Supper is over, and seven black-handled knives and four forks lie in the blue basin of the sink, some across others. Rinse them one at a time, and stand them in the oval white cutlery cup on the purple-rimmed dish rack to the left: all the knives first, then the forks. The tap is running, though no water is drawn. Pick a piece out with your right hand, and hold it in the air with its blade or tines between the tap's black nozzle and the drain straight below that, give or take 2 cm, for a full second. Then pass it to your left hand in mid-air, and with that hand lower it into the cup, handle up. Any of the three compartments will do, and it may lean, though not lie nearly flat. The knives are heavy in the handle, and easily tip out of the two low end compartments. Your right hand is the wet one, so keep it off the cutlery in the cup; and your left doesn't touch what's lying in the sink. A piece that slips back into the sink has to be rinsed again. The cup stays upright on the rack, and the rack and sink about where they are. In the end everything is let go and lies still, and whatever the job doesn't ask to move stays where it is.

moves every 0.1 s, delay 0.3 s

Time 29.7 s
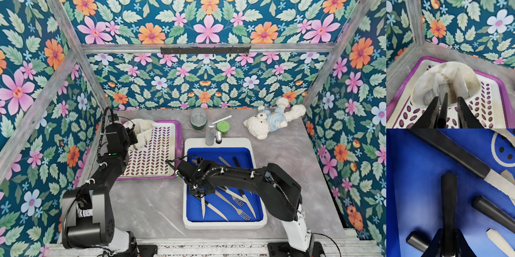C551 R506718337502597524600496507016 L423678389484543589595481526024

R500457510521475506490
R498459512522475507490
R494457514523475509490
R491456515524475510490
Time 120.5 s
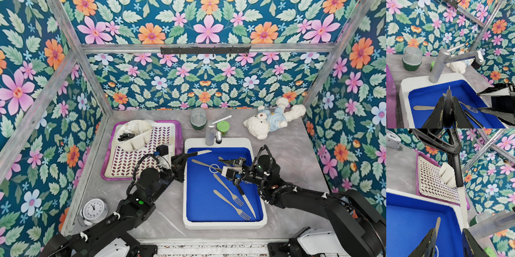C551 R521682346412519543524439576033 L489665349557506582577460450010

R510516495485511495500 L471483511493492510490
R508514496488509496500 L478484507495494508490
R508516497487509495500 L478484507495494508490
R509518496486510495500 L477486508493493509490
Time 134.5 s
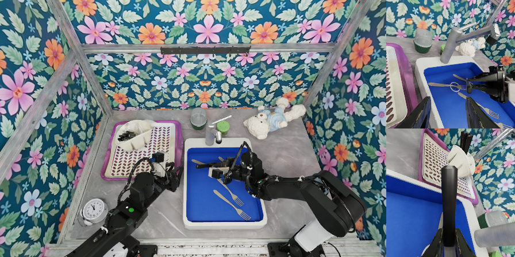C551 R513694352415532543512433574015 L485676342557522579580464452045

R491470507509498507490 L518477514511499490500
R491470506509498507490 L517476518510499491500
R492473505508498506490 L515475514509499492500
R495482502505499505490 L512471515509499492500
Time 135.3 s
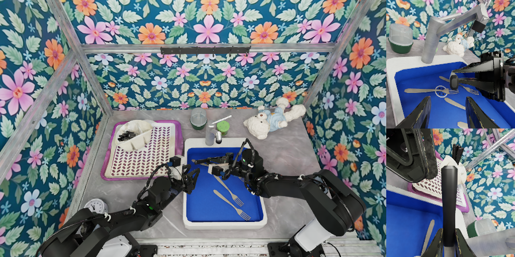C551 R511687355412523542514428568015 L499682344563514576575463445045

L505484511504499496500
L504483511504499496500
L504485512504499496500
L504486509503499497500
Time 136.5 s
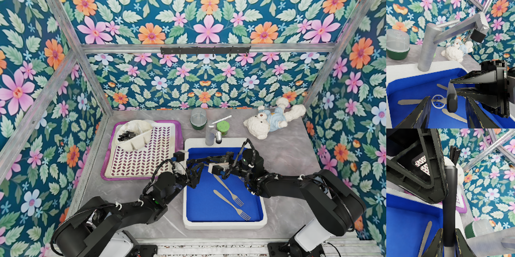C551 R511686355412521543516428568015 L503680349563510577574462444045

R501502499 L498500502
R501502499 L498501501
R500502499 L499502501
R500502499
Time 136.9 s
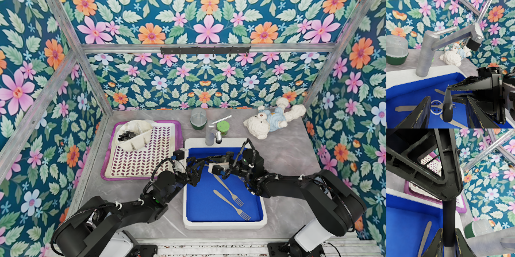C551 R511686355412521543516428567015 L504677350564507577573462443045

R500503499
R501502499
R501502499
hold
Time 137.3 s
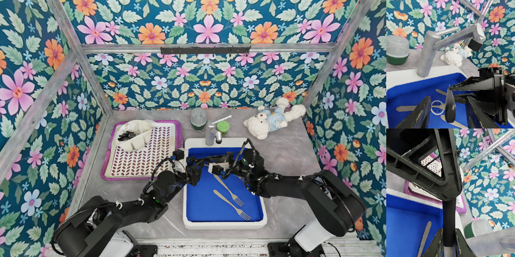C551 R511686355412521543516428567015 L503677350563507577573462444045

hold
hold
hold
L500500499500501501460
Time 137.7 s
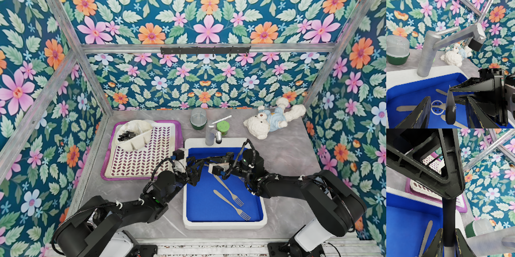C551 R511686355412522543516428568015 L503677350563507577573462444045

L500500499500501500460
L500500499500501500476
L498501501499499501490
L498501500499499501490
L498501500499500500490
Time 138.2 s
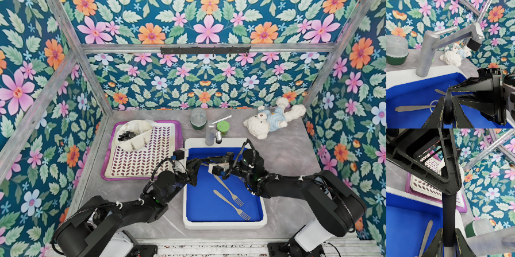C551 R511686355413522543516428568015 L504677350564507577573462443010

L498501500
L498501500
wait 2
R499500500500499500518
R499500500500499500518
R499500500500499500516
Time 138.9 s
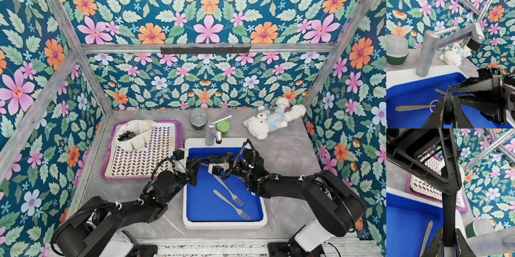C551 R511686355412522543516428568015 L504677350564507577573461443010

L503499498
L503498498
L503498498
R505499498 L503498498
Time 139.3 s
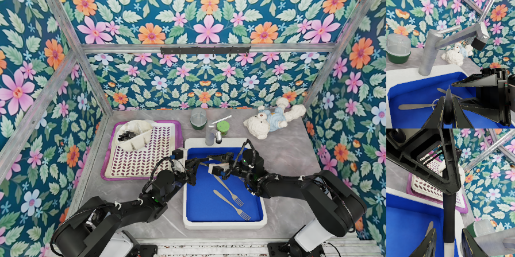C551 R511686354412521542515429568032 L502678351563509577574461445010

R511497495 L502498499
R524497487497503498500 L497494498
R533499480494505496500 L492491497
R526503483494504496500 L492492497
R519511485489507494500 L483489497499499502490
R515523486483510492500 L474490497497498504490
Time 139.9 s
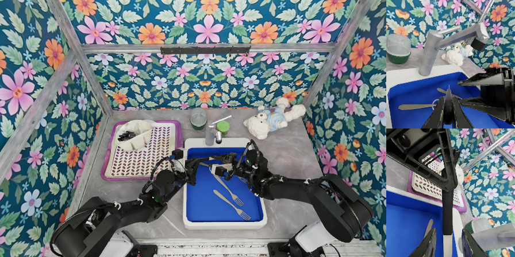C551 R515684352412521543516428568033 L502677350563508577573461444010

R515525487482510492500 L475491497496498504490
R512524488482511492500 L475490500495497506490
R511525490482512492500 L476494504492496509490
R510526488481513492500 L472489509492494510490
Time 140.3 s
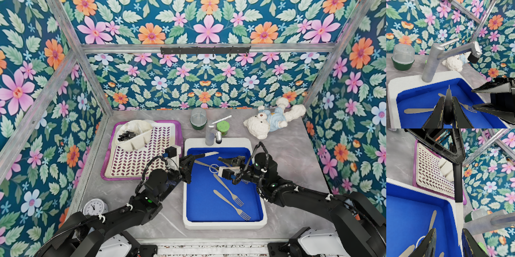C551 R522682347416528547518433572033 L495667350560502580574461445010

R509520492485511494500 L480489506494497508490
R509518494485511494500 L480491506493496509490
R509518494485512493500 L478493507491495510490
R508517492484513493500 L471484510492493510490
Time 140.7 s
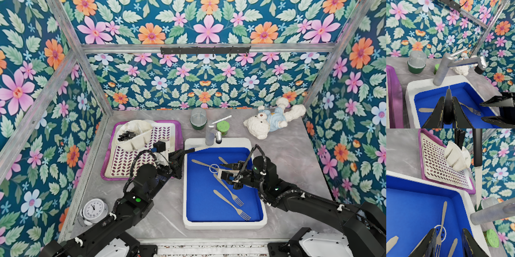C551 R523686343422538549520441578033 L487661351555506583579462451010

R505509496488511495500 L478485507495495508490
R506506497489512496500 L479487507494495508490
R506507497488512495500 L478489507492494509490
R506508494486513494500 L471482511492492510490
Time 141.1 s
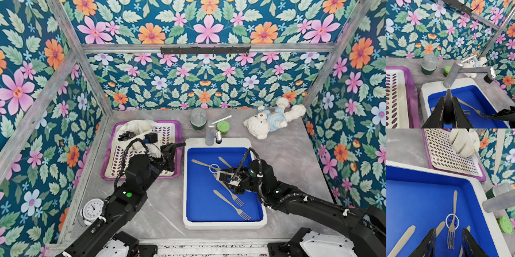C551 R525692340429550549523450584033 L479654354547513587584464460010

R505505496490511496500 L478485508494494508490
R506506496489511495500 L477490509493494509490
R507509494488512495500 L475494510491493510490
R506508493487513494500 L469486514491490510490
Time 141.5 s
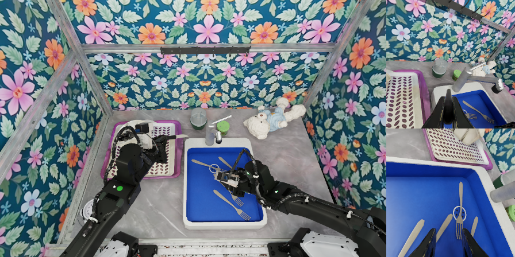C551 R526694338435558549527458586033 L471646357539518590589467468010

R505506495490511496500 L477488510494493508490
R507509495489511495500 L475489510494493508490
R508511494487512494500 L471493512492492509490
R506512492486513493500 L464487517492489510490
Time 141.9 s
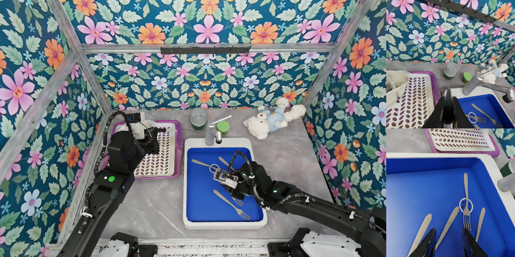C551 R527696336442566548533466588033 L464640361530524592593471477010

R505509494489511494500 L474490511494493508490
R506510493489511494500 L472494512494492508490
R508512492488512493500 L468499514493491508490
R507512491486512492500 L461496520492489509490
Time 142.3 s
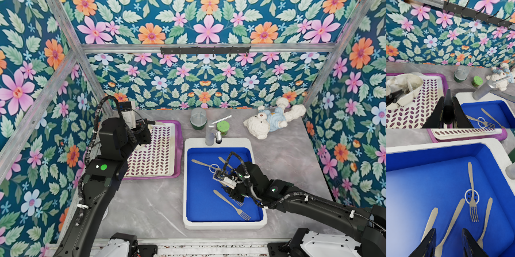C551 R528698333449573545539474588033 L455634366520530593596476487010

R506509494489510494500 L470497515494492508490
R507510493489511494500 L471503515495493508490
R507511491488511493500 L469510517494493508490
R506511490487512492500 L464512522494492507490
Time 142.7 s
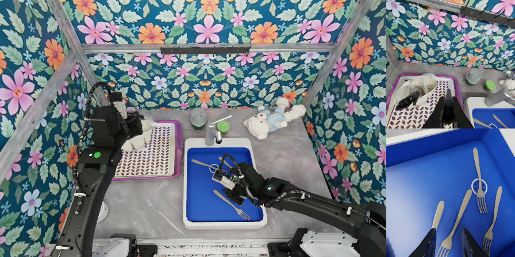C551 R529701330457581539546482587033 L444630372507535593598482500010

R506509492490510493500 L472510519495494506490
R507509492490510493500 L478509515497496505490
R508509492490510493500 L482506512499497505490
R506509492490509493500 L481505513499497505490
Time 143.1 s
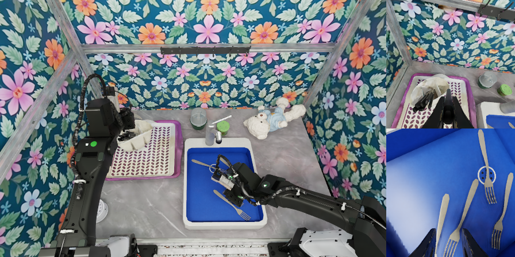C551 R530703328464587533552489585033 L435634377498540592599486508010

R506508493491509494500 L483504514500497504490
R506507493492507495500 L485503513500498504490
R505506494494506495500 L488498511502499504490
R504506494493506495500 L489497510502499504490
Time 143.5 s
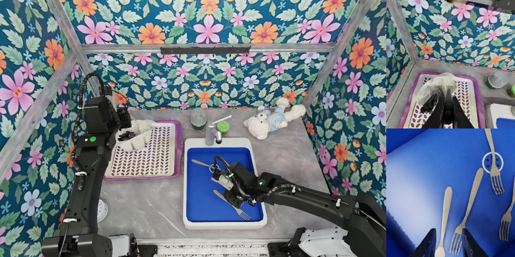C551 R531705326469591528557494582033 L431637379495543590599489511010

R504507493492507494500 L490497510502499503490
R504507492491508494500 L490499510501499503490
R504507491491507495500 L491499509501499503490
R504506491492506495500 L492497508501499503490
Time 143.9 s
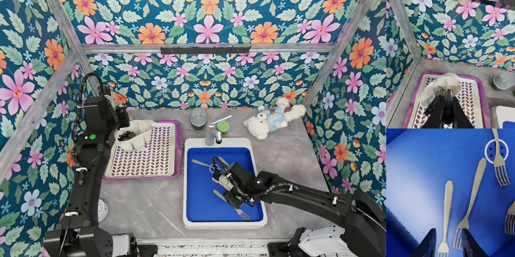C551 R532706325474593525562496579033 L428639381493543590599490512010

R503506492493505495500 L494495506502499502490
R503504494494504496500 L494494506502499502490
R502503495496502497500 L494494505502499502490
R502502496497502497500 L494495505
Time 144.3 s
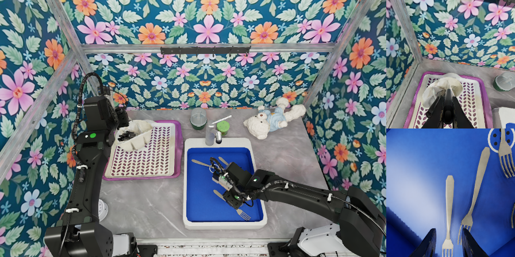C551 R533708324478595520566499575033 L427640382492544589599491513010

R502502497498501497500 L495496504
R502502498498501497500 L497497503
R501502498 L499498501
R501502499
